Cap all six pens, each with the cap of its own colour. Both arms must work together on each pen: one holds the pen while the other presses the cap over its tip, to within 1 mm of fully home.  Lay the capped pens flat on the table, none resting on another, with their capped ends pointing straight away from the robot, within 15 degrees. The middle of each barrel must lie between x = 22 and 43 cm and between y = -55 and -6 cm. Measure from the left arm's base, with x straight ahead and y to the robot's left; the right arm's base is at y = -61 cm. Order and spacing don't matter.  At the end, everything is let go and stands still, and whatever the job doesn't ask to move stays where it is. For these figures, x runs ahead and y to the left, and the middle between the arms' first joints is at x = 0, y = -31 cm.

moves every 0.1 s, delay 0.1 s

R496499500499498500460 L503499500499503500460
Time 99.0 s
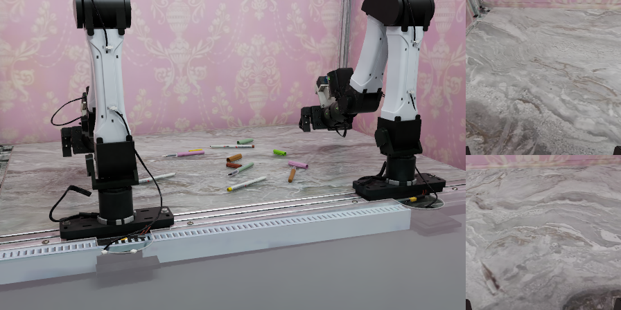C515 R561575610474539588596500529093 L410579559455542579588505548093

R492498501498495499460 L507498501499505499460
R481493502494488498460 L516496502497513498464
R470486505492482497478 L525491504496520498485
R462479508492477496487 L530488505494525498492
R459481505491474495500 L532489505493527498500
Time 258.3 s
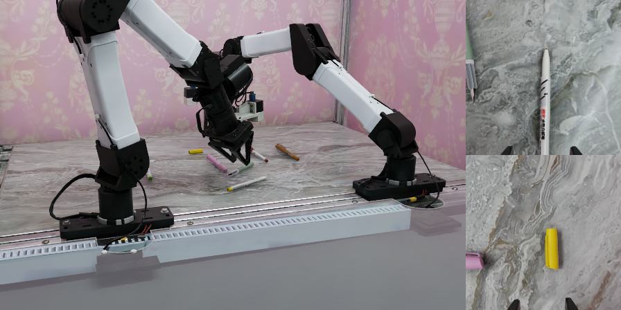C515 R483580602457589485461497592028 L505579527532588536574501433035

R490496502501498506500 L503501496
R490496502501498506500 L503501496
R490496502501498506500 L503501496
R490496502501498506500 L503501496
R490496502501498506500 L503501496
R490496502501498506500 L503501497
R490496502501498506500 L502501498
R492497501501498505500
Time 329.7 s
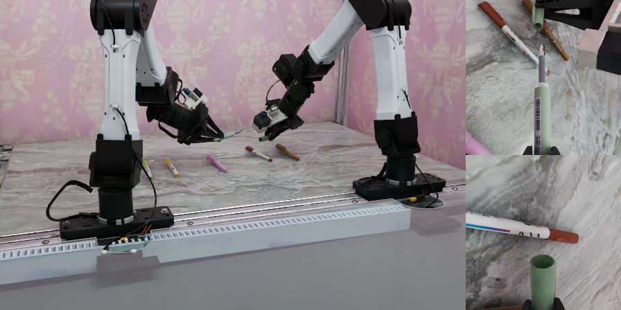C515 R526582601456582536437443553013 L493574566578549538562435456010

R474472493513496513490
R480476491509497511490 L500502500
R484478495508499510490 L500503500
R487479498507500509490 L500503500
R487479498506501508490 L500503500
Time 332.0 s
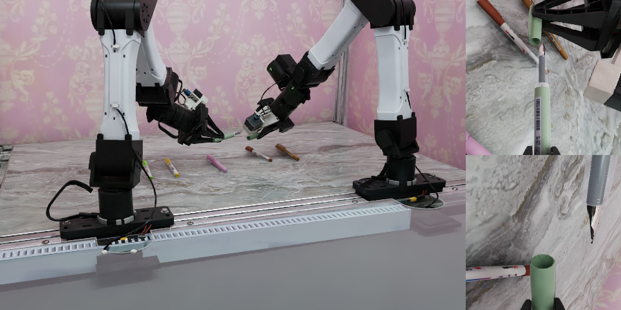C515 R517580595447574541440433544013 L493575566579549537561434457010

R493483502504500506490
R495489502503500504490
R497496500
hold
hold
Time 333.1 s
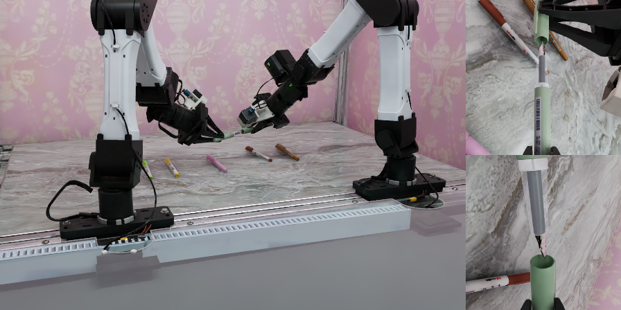C515 R513575592443570543447429546013 L493575566579549538561433459010

R496500493501501500490
R494500491501500499490 L500500500500501500491
R491499488501497499490 L500500500501501501491
R489498486502496498490 L500499500502502501491
R486498482501495499490 L500498501503502501491
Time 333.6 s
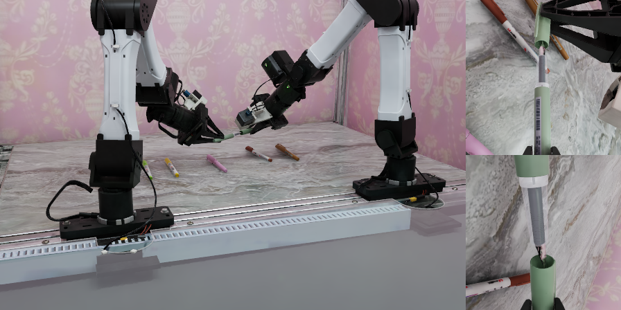C515 R513576591445570546447429545013 L493575566579549537562432460010

R483497478501494500490 L500498501504502501491
R480497475500493501490 L501497502504502501491
R477496472499493502490 L501496503504501500491
R472496466496489505490 L502492507506501500491
R467496460493485507490 L502488512509500500491
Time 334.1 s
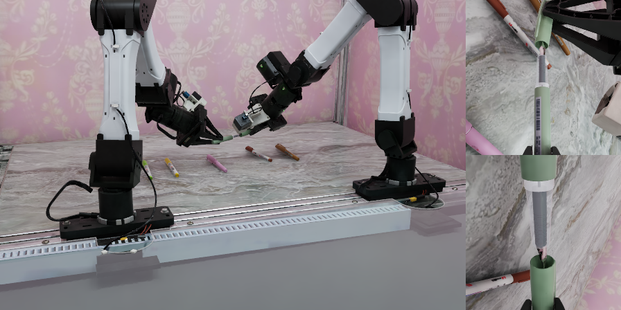C515 R512576590451570551444429543013 L492576565579550536562432459010

R460495451490479510490 L504481517513500500491
R454494442488475511490 L505475523518500500491
R455494443488475511490 L505475523517500500491
R451493436486471513490 L506469527520499499491
R451493436486471513490 L506469527520499499491
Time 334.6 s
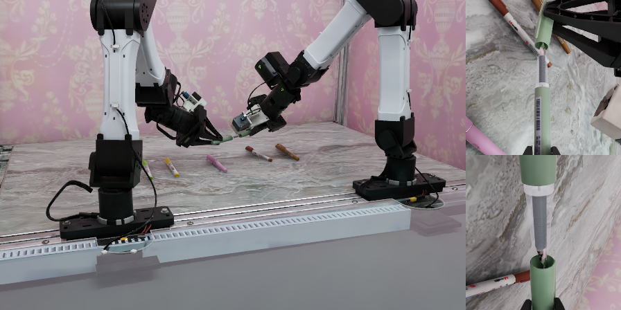C515 R512576589452571552444430544013 L492576565579551535562433459010

R452493437486471513490 L506469527520499499491
R452493437486471513490 L506469527520499499491
R452493437486471513490 L506469527520499499491
R452493437486471513490 L506469527520499499491
R452493437486471513490 L506469527520499499491
R452493437486471512490 L506469527520499499491
R452493437486471512490 L506469527520499499491
R452493437486471513490 L506469527520499499491
R452493437486471513490 L506469527520499499491
R452493437486471512490 L506469527520499499491
R452493437486471512490 L506469527520499499491
R452493437486471513490 L506469527520499499491
R500500500500500500490 L500500500500500500491
hold
R496500496 L500499500
R494500494498497502490
R487499487497493503490 L501498502502500500491
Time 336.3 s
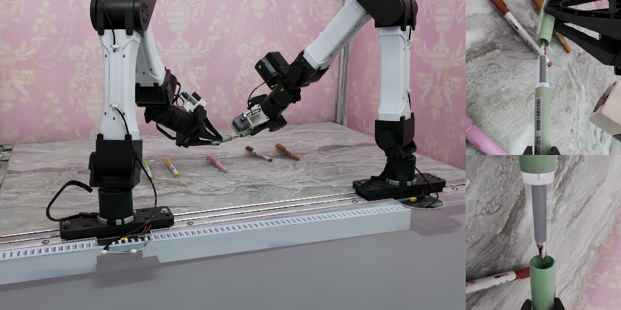C515 R513576590453570553444430544013 L492576565579551535562433460010

R482498481496491505490 L501497503503500500491
R478497477495489506490 L501496504504500500491
R475496474494487507490 L502496504504500500491
R474495473494486507490 L502496505504500500491
R473495471494486507490 L502495505505500500491
R475495474494487507490 L501497504504500500491
R477495477495488506490 L501498502503500500491
R479495480496489506490 L501499501502500500491
R480495482496491506490 L501501500501500500491
R481495483497491506490 L500501500
R481495483497491506490
R481495483497491506490
R480494483497491506490
R480494483497491506490
R481494485497491506490
R481493485497491506490
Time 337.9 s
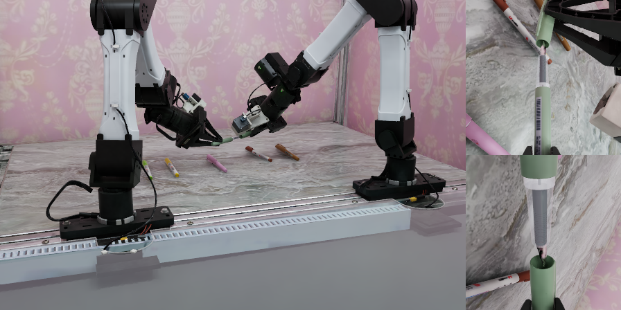C515 R513577589453571553444430544013 L492577564579551534561432460010

R481493485497491506490
R481493485497491506490
R481493485497491506490 L500500501
R481493485497491506490 L500500500500500500491
R481493485497491506490
R481493485497492506490
R481493485497491506490
R481493485497492506490
R481493485497492506490
R481493486497492506490
R481493486497492506490
R481493486497491506490
R481493486497491506490
R481493486497491506490
R486495489498494504490
R495498496499498502490
R500500500500500500490
hold
R498500498
R498500498
R498500498
R498500498
R498500498
R498500498
R498500498
R498500498
R498500498
R498500498
R498500498
R498500498
R498500498
R498500498
R498500498
R498500498
R499500498
R499500499
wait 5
R500499501499498501490 L500499501
R501499503499497501490 L500498502501500500491
R502498506498495503490 L501497504502500500491
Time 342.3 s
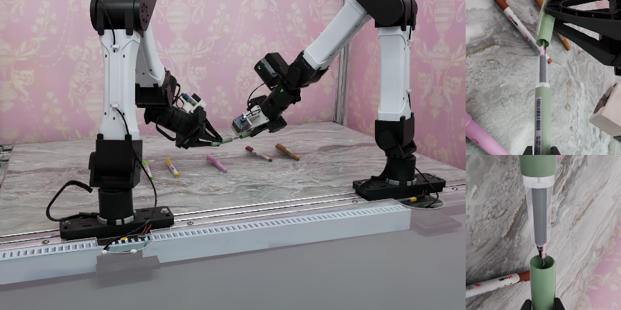C515 R513577589453571552444430545013 L492577564579551534561432460010

R503496509498494503490 L501496505503500500491
R503496509499495502490 L501496505503499500491
R504495511500496502490 L500496506503499500491
R505495513501497501490 L500495506503499500491
R507495516501498501490 L500495506503499500491
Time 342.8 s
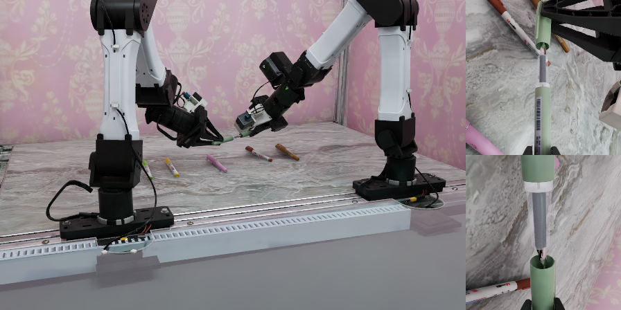C515 R512577589445571545444429543013 L492576564579550535561433458010

R509495518502499500490 L499495506503499500491
R512496521502501499490 L499495506
R511496520502503499490 L498496506
R508497516502503498490 L497496505
R507498514502503498490 L497497505
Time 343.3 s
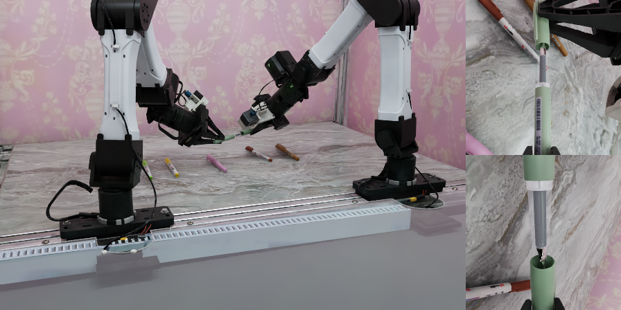C515 R513576590440569540444428541013 L493575565579549536561434457010

R507498514503504497490 L497497504
R508498515503504497490 L497498504
R508498515503504497490 L497498504
R508498515502505497490 L497498504
R508498515502505497490 L497498504
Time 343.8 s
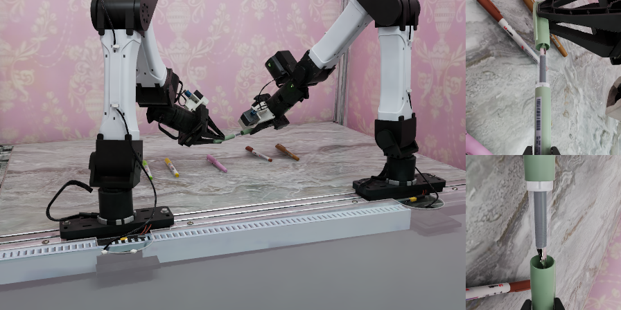C515 R513575590440569540444428541013 L493575565579549536561434457010

R508498515502505497490 L497498504
R508499514502505497490 L498498503
R509500514502505497490 L499499502
R509500514502505497490
R509500514502505497490
R509500514502505497490
R509501513502505497490
R508501511502504497490
R507502509501504497490
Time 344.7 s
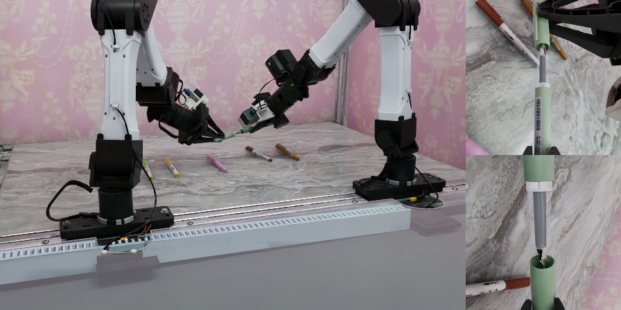C515 R513575591440569541445427540013 L493575566579549537561434456010

R506502508501503497490
R506502508501503497490
R506502508501503497490
R506502508501503497490
R506502508501504497490
R505502507501503497490
R505503506501503497490 L499501498
R505503506501503497490 L499501498
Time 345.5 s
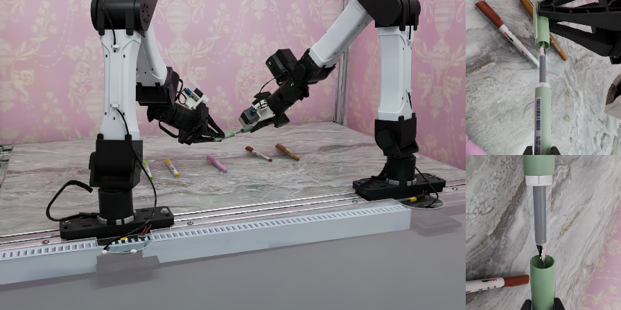C515 R513574592440569541444427540013 L493574567579549537561434456010

R504503505501503497490 L499501498
R502503503501503497490 L499501498
R501503502501503497490 L499501498
R501503501501504497490
R499503498501504498490 L500501498
R498503497500504498490
R498503496500504498490
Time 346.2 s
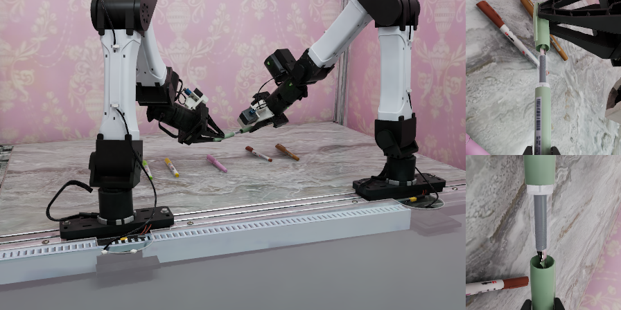C515 R512574591441569542444428540013 L493575567579549537561435456010

R498503496500504498490
R499503497500504499490
R500503497500504499490
R500503497500504499490
R501502498500504499490
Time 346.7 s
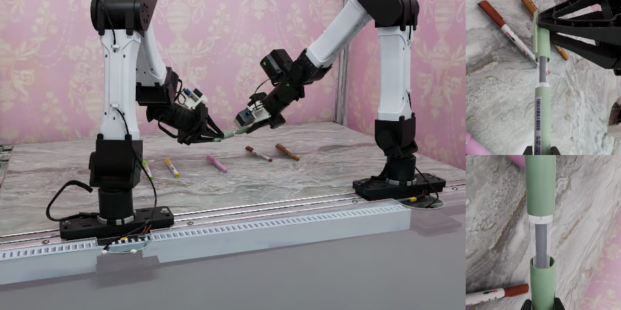C515 R510575589441569542443428540013 L493575567579549537562434456010

R502503500500504499490
R504502502500504499490 L501501498
R504502503500504499490
R504502502500504499490
R504502503500504499490
R504502503500504499490
R504502503500504499490
R504502503500504499490
R504502502500504499490
R504502502500503499490
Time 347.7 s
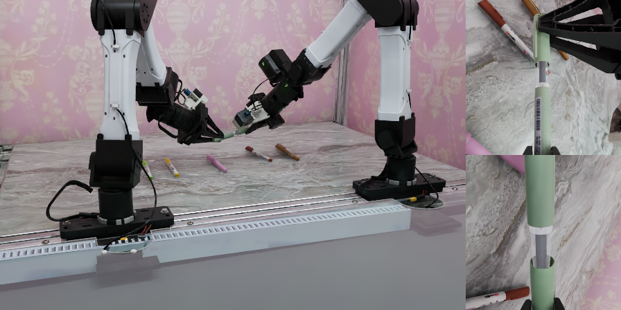C515 R509575588441570542443428540013 L493575567579549537562434457010

R503502502
R503501502
R503501503
R503501503
R503501503
R503501503
R503500503
R502500503
R502500502
R502500502
R502500502
R502500502
R502500502
R501500502
R500500499
R498500497
R496500494
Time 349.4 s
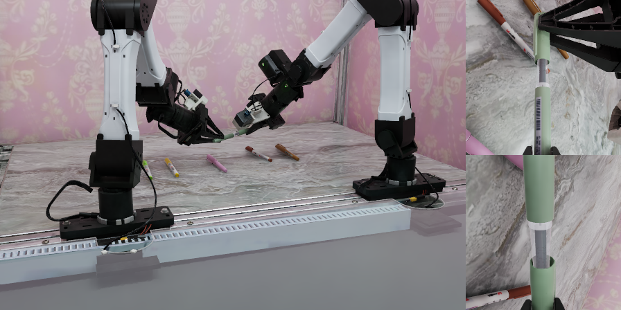C515 R510575588442570542443429541013 L493575566579549537562434457010

R494500492
R494500492
R492500489
R487500482499497502490 L501494505503500499491
R482500476497494503490 L502490509505499499491
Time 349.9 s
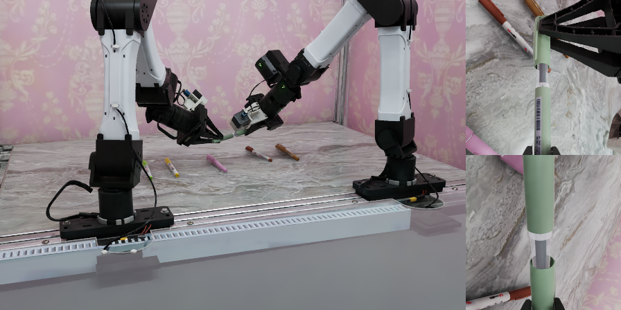C515 R509575586445570544443429541013 L492575566579549537562435456010

R476499467494489506490 L503484514509499499491
R474499463492486507490 L504479519512499499491
R474498460490482508490 L505474523517499500491
R470498452488479509490 L506468527520499500491
R470498453488479509490 L506468527520499500491
R471498453488479509490 L506469527519499500491
R471498454488479509490 L506468527519499500491
R471498454488479509490 L506469526519499500491
R471498453488479509490 L505469526519499500491
R471498453488479509490 L506469526519499500491
R479499467491485507490 L504477520514499500491
R485499478494490505490 L503484515510500500491
R488500483495493504490 L502488512508500500491
R493500490497495503490 L501492508506500501491
R497500495498498502490 L501495505504500501491
R500500498499500501490 L500498503502500501491
R502500502500501501490 L500500501500500501491
R503500504500502500490 L499502499
R503500504
R504500505501503500490 L499503498498500501491
R506500506501504500490 L499504496
R508500509502505499490 L499506495496500501491
R509500511503506499490 L498507494495500501491
R510500512503506499490 L498508493495500501491
R510500511503506499490 L499508493495500501491
R509500511503506499490 L499507493495500501491
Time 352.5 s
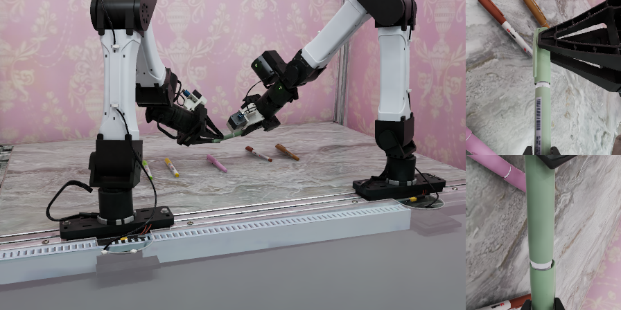C515 R507575584444570544443429541013 L492575566579549537561434457010

R509500511503506499490 L499507493495500501491
R508500510503506499490 L499507493495500501491
R508499510503505499490 L499507493495500500491
R508499510503505499490 L499507493495500500491
R508499510503505499490 L499507493495500500491
R508499510503505499490 L500507493495500500491
R508499510503505499490 L499507493495500500491
R507499509502505499490 L499507493495500500491
R506499508502504499490 L499507494495500500491
